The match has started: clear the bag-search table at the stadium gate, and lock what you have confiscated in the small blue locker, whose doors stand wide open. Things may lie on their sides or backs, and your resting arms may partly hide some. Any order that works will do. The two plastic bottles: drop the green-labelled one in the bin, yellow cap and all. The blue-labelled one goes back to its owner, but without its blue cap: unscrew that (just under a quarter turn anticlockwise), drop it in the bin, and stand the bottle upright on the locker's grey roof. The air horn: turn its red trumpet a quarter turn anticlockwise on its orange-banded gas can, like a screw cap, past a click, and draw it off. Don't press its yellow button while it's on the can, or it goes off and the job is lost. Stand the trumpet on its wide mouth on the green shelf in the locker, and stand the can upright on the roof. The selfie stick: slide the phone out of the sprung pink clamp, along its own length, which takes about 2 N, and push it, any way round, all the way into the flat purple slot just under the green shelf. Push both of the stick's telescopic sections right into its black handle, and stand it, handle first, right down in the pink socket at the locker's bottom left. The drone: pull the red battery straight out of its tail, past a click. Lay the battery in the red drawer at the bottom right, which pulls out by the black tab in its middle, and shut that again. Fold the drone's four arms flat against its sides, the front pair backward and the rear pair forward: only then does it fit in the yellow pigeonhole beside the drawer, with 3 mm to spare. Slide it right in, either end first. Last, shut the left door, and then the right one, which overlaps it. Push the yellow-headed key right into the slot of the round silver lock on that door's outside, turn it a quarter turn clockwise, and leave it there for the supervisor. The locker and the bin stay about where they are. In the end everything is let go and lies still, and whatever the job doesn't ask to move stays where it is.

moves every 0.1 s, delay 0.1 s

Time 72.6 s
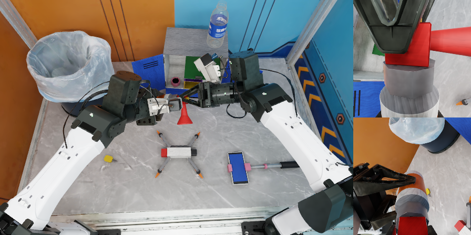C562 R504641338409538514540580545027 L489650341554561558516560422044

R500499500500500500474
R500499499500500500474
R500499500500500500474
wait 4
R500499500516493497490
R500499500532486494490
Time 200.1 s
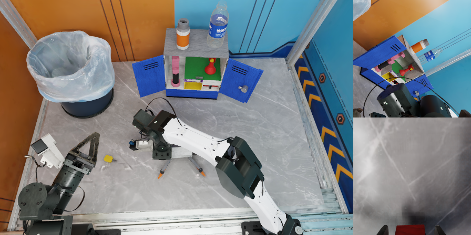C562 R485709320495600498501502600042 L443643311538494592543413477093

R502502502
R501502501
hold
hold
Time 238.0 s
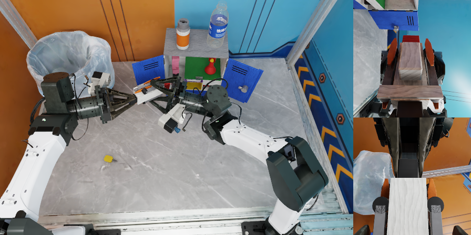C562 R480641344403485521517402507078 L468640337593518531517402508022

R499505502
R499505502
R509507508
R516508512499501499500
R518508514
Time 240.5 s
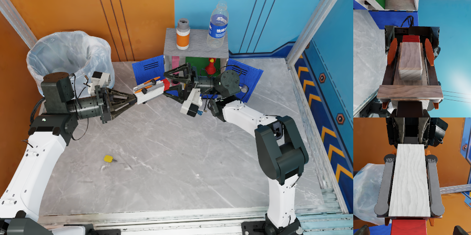C562 R489644353402484493516401506078 L468640337593518531517402508022

hold
hold
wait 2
R500501501499500500460
R500501500499500500460
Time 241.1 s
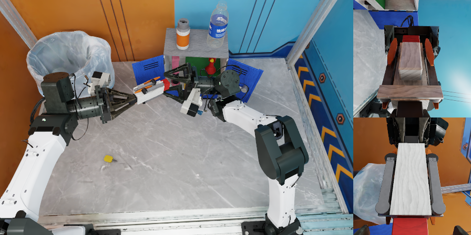C562 R489644354402484493515401507070 L468640337593518531517402508022

R500501500500500500460
R500501500500500500460
R500501500500500500468
R500501500500500500473
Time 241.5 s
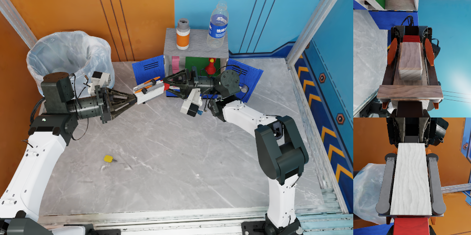C562 R489644354401484493515401507027 L468640337593518531517402508022

R500501500500500500473
R500501500500500500473
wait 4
R503501505499502501508 L499499499500500500508
R506502509498504501500 L499497498
R508502512498505501500 L499497497
R510503514498505501500 L498496497500501499500
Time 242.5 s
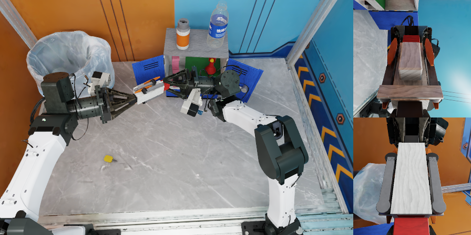C562 R489644354402484493516401507027 L468640337593518531517402508022

R511503514498505501500 L498497497
R512504514498505501500 L499496497
R512503514498504500500 L499496497
R511502513498504500500 L499496496
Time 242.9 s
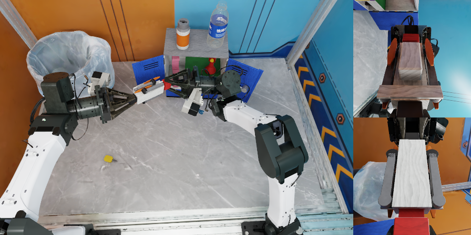C562 R490645355402484494516402507028 L468640337593519532517402508022

R511502512498503500500 L500497496
R511502511499502500500 L502498497
R511501510 L502498497
R511501510 L502498497
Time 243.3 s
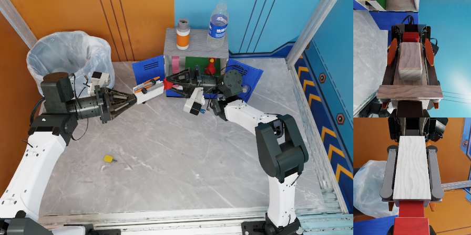C562 R492645356401484495516402508028 L468640337593519532517402509022

R513501511500501500500 L502498497
R514501511 L502499498501501500500
R515502511500499500500 L502499498
R512501509 L503499497
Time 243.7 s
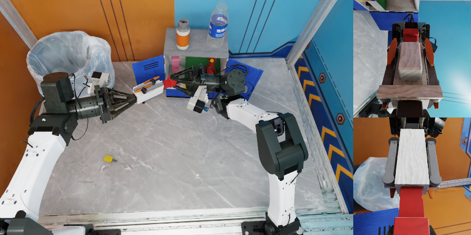C562 R495646359401484496516402508028 L468640338593519532517402509022

R509500506 L503499497
R507497503 L502500499
R507492500503498500500 L501502501
R507490501504498500500 L500504502
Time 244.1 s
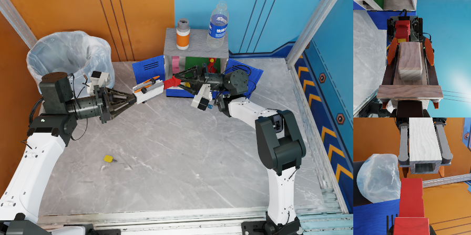C562 R498649362401484496515402511028 L468639337593518531516402507022

R507491501504498500500 L501504502
R505493501503499501500 L501504502
R502494499503499501500 L500504502
R500493498503499501500 L500504502
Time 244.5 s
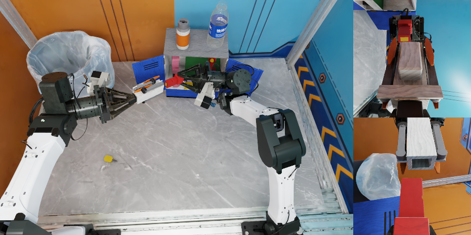C562 R500649363401484495515402510028 L468639337593518531516402507022

R500493498 L500504502
R500492498 L500504502
R500492499 L500504502
R500494499 L500504502
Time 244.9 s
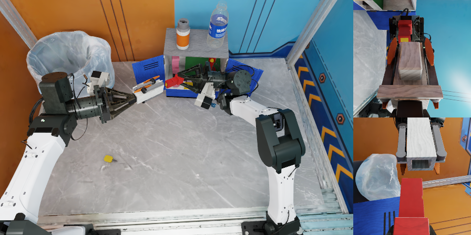C562 R501648362401484494516402509028 L468639337593518531516402507022

R500496499 L500504502
L500504501
L500503501
L500502500
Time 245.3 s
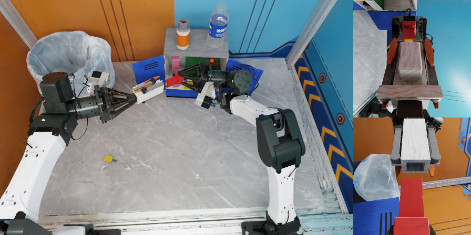C562 R501647362402483494516402507028 L468639337593518531516402507022

L500502500
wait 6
R511499492495504501490 L500500501500499500490
R523498484490508501490
R530493473487513503490 L507508502504497505490
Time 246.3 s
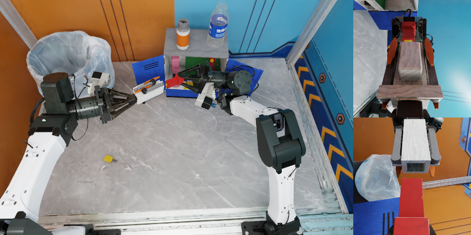C562 R502650361401484495515402511028 L468640337593518531517402508022

R532475468489516505490 L514514503508495510490
R523470475494514505490 L514514503509495511490
R524471481493515505490 L513514504512493513490
R531479488488516504490 L511514506514492515490
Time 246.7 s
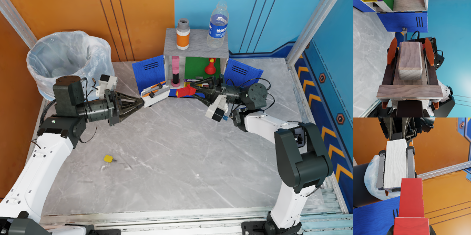C562 R510647351402484507518404522027 L473646338591525534524403506022

R530488493487515503490 L509510505513492513490
R534483496487515504490 L510509506515492514490
R535482498485515504490 L510508507518491515490
R531488499486513504490 L509503507517492513490
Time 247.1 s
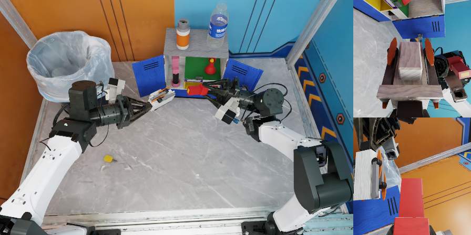C562 R520642347404483522523407529027 L478654338584536540538408501022

R534485500485513504490 L510503508518492513490
R536486502484514504490 L509503511519491514490
R532490502484512503490 L507500510518491512490
R534488501484513503490 L509501511518491512490
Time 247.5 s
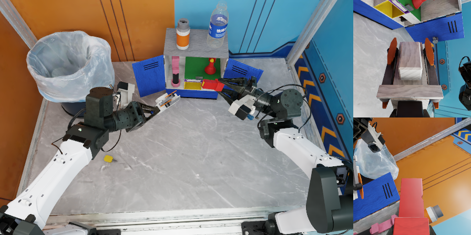C562 R531636347408485536529412537027 L483661339577544547552415495022

R536490501482513503490 L509502513519490513490
R532493502484512503490 L507498513518491511490
R534490501484513504490 L509501514518491512490
R535488501484513504490 L509505517519490513490
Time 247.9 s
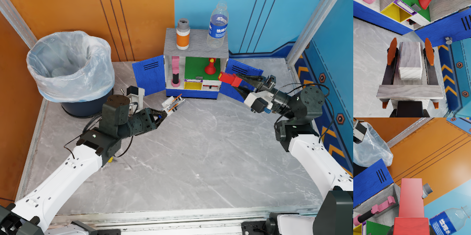C562 R541632347414489549536418545027 L488666338568549555564424488022

R531486501487511503490 L509505516516491511490
R534484501487512503490 L510509516516490512490
R536487501485512503490 L510508518517489513490
R532492501486510503490 L508503517517490511490
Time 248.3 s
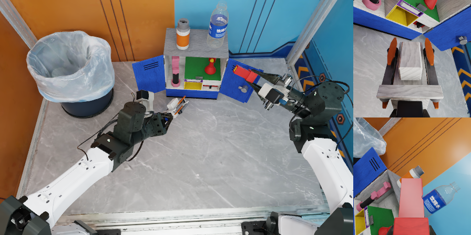C562 R552628349421495561544426551027 L493672339558552563575436484022

R534496502486511503490 L509504517517490511490
R535502503485511503490 L509505518518489512490
R531502502487510502490 L508501517517489510490
R532507504487511502490 L510504516517489511490
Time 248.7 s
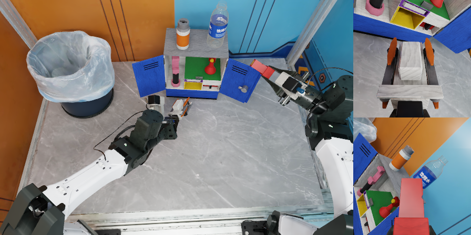C562 R564628351429503570552436556027 L498678341547553570584449481022

R531514507486511502490 L509503517518488512490
R527515507489510501490 L507500517517489510490
R529520510488511501490 L509501517517489511490
R529525512487511501490 L510498519518488511490
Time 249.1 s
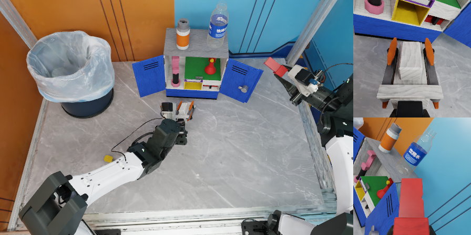C562 R574631353438511578561445557027 L503686342536552577592465481022

R525520511489509500490 L509493519517489508490
R527521512489510500490 L512491520518489509490
R527521511488510500490 L513487522520488508490
R525518510490510499490 L513484522519489506490
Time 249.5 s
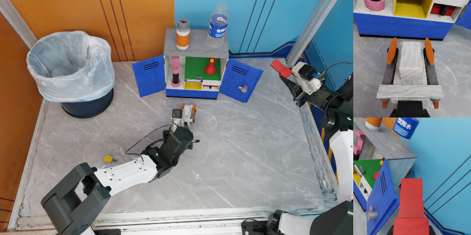C562 R582638357447522582569455557027 L507694343525550583597482482022

R517511506494506499490 L513488523518489507490
R507504502498503498490 L510487524517489507490
R502497500 L510486526517489507490
R501495501502499498490 L506484520514491504490
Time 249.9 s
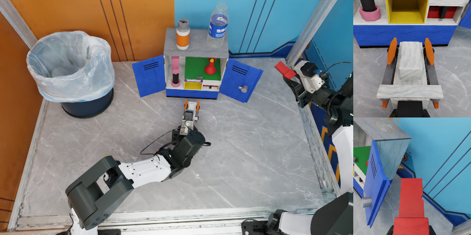C562 R587643359453529583573461555027 L512697347515542589599495485022

R500494501503499498490 L502481519511492501490
R500493501503498498490 L499478520508493498490
R500494500503498498490 L499478521507494496490
R500495500502499498490 L499481520506495496490
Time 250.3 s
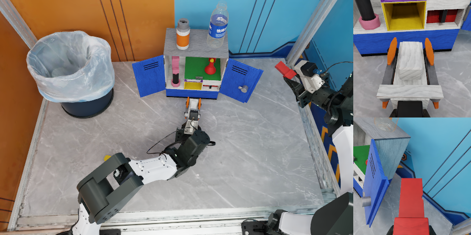C562 R587643359453529583573460555027 L513697350511537592599501487022

R499498500 L498485520505495497490
R498499500 L498487521504495497490
R498499500 L499486520504495497490
L499486516504496497490
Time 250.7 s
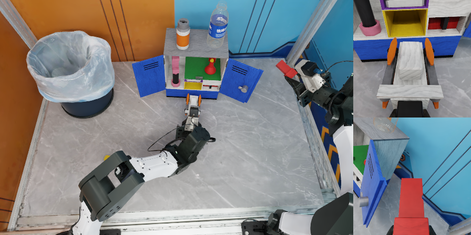C562 R587642359453529584572458555027 L513697353510536593599501488022

L499487512504496497490
L499488510503497497490
L499488510503497497490
L499488510503497497490
L499488510503497497490
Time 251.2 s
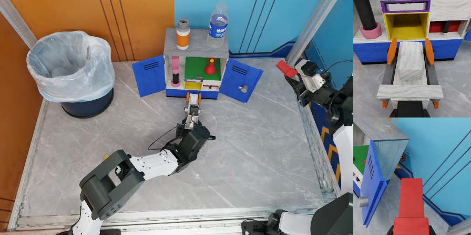C562 R587642359453528584572458555027 L513696354510535593599501489022

L499490509503497497490
L499493506502497498490
L499497503
L499498501
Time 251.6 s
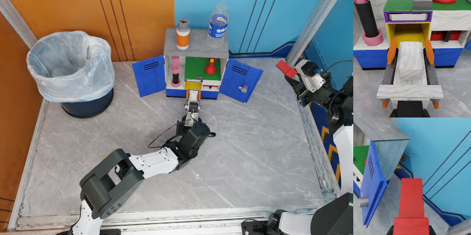C562 R587642359453528584572458555027 L513694357509534594600499490022

L498499500
hold
hold
hold
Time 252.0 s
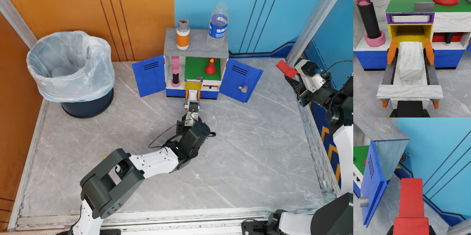C562 R587642359453528584572458555027 L513693357508533594600500492022

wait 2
L501500502
L501500505501499500490
L502500507
L502501509502498500490
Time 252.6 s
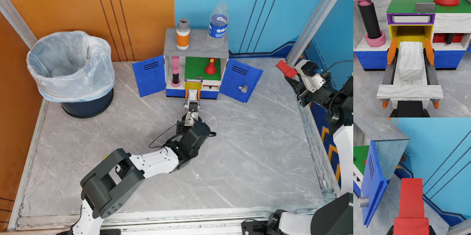C562 R587642359453529584572458555027 L513693357508533594600499492022

L501501510
L500501510
L500500510501498500490
L501499510
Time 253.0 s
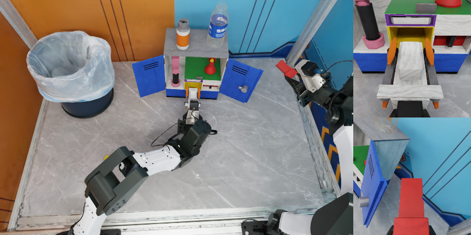C562 R587642359453529584572458555027 L514694360506532595600499494022

L501499507
L500501504
L499501502
L499502502
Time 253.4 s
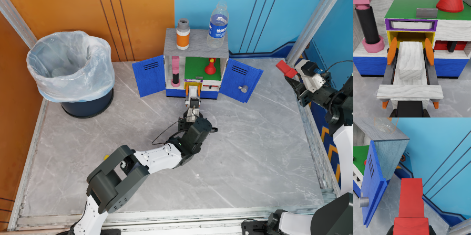C562 R587642359453529584572458555027 L514694362505531595600498495022

L499502502
L499502502
hold
hold
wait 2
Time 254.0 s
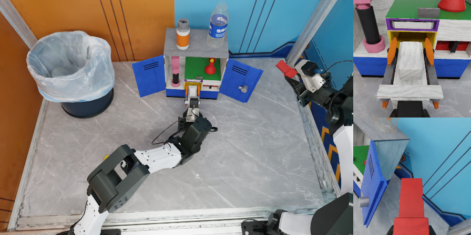C562 R587642359453529584572458555027 L514694362505531595600498496022

hold
hold
L501501501
L502501503
L502501505
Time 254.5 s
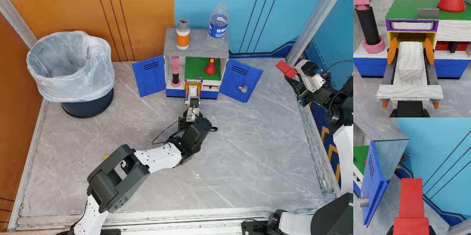C562 R587642359453529584572458555027 L514694362505530595600498495022

L501502506
L500503506
L501503506
L502505505
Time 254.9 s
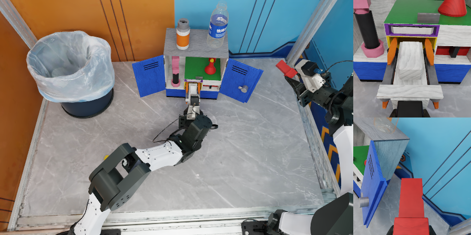C562 R587642359453529584572458555027 L514693365504530595600498496022

L502506504
L502508503498502501490
L502508503498503501490
L502508503499503501490
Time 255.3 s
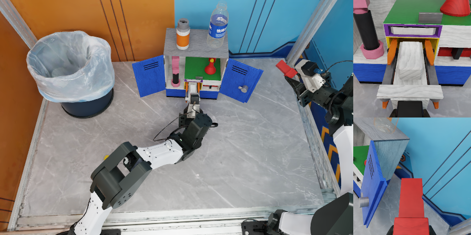C562 R587642359453529584572458555027 L514694366504530595600499497022

L502508504
L503505506
L503502508
L503502508
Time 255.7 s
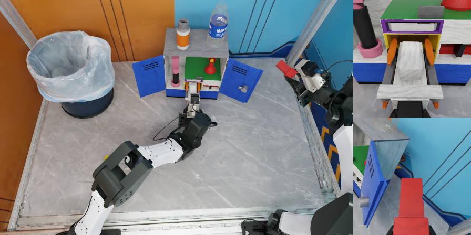C562 R587642359453529584572458555027 L514696368504530595600500496022

L503502508
L503502508
L503502508
L502502508
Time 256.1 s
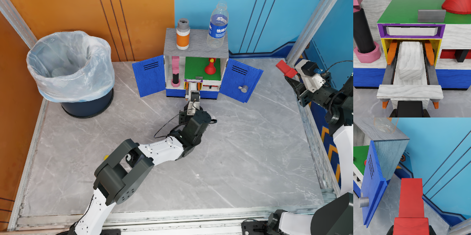C562 R587642359453529584572458555027 L515696370504529595600499496022

L502503508
L502503507
L502503507
L502503508
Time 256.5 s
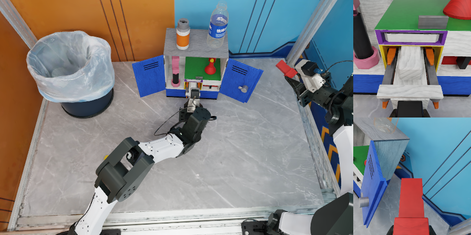C562 R587642359453529584572458555027 L515696373504529596600499496022

L502504507
L502503507
L502503507
L502503506
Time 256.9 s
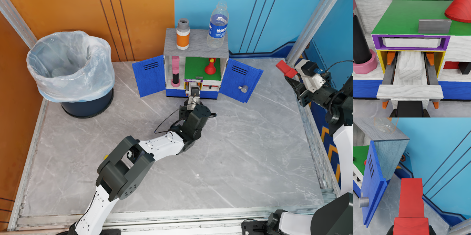C562 R587642359453529584572458555027 L515696375504529596600499496022

L502503507
L502503507
L502503507
L502503507
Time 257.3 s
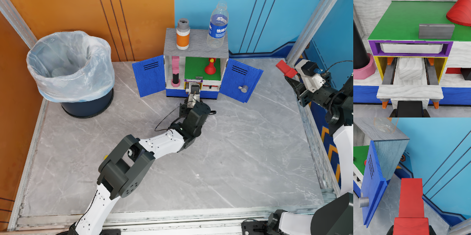C562 R587642359453529584572458555027 L515696378504529596600499496022

L502503508
L502503507
L502503507
L502503507
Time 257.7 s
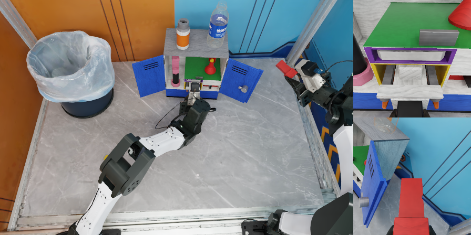C562 R587642359453529584572458555027 L515696380504529596600499496022

L502503507
L502503508
L502503508
L502503507
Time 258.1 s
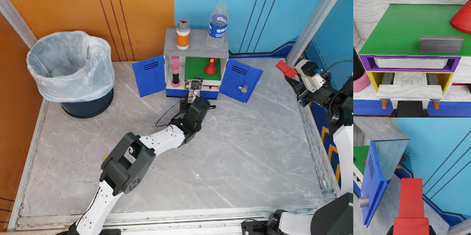C562 R587642359453529584572458555027 L516696383504529596600499496022

L502503507
L502502507
L502502507
L502503507
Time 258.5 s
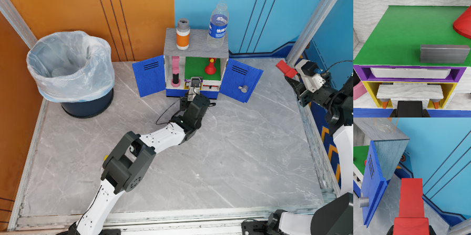C562 R587642359453529584572458555027 L516695385504529596600499496022

L502502508
L502502507
L502503507
L502502508
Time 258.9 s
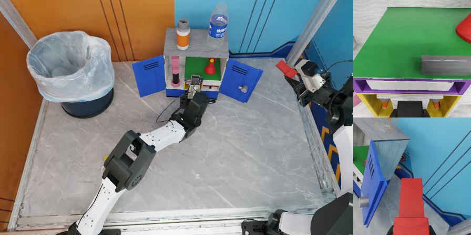C562 R587642359453529584572458555027 L516695387504529595600499496022

L502502507
L502502507
L502502507
L502502507
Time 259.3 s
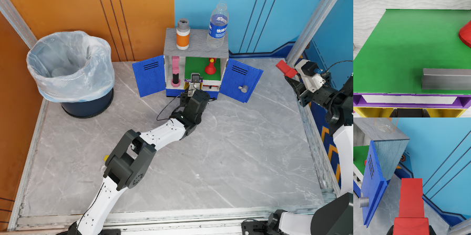C562 R587642359453529584572458555027 L516695390504530595600499496022

L501502507
L501502507
L501502507
L502502507
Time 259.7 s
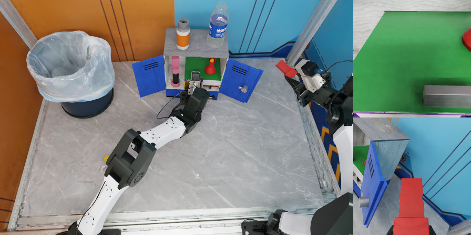C562 R587642359453529584572458555027 L516695392504530595600499496022

L502502507
L501502507
L501503505
L500500500500500500490
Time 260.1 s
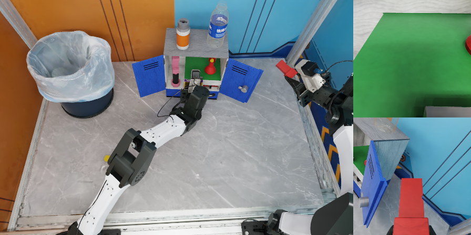C562 R587642359453529584572458555027 L516695394504530595600500496022

hold
hold
hold
L500500500500500500514
L500500500500500500511
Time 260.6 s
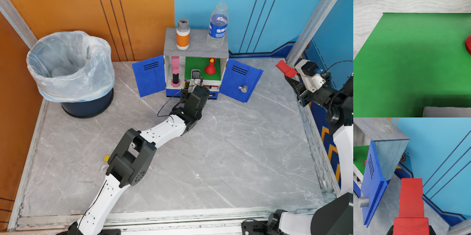C562 R587642359453529584572458555027 L516695394504530595600500496023

L500500500500500500508
hold
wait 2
L501501485
L501501470
